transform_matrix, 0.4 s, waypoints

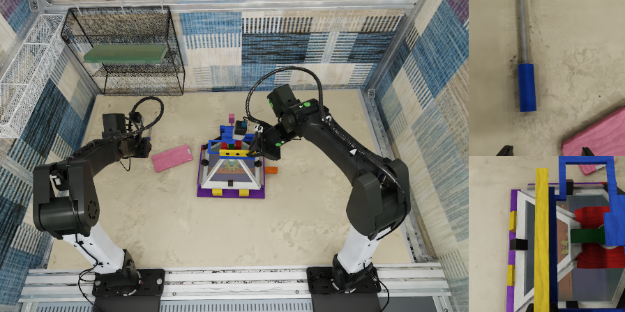R 329 -53 187, 1 61 -79, 100 -5 -2, 8. L 435 321 68, 56 -10 -82, -14 -99 3, 42. Camera -102 -11 898, 51 1 -86, -1 -100 -2
right matrix: 0.053 0.999 0.013 0.329 0.791 -0.050 0.610 -0.053 0.609 -0.022 -0.792 0.187; gripper: 0.008
left matrix: 0.817 -0.138 0.560 0.435 -0.096 -0.990 -0.104 0.321 0.568 0.031 -0.822 0.068; gripper: 0.042

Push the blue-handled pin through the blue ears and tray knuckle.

right matrix: 0.053 0.999 0.013 0.329 0.791 -0.050 0.610 -0.052 0.609 -0.022 -0.793 0.187; gripper: 0.000
left matrix: 0.793 -0.058 0.606 0.437 -0.048 -0.998 -0.033 0.335 0.607 -0.003 -0.795 0.075; gripper: 0.043
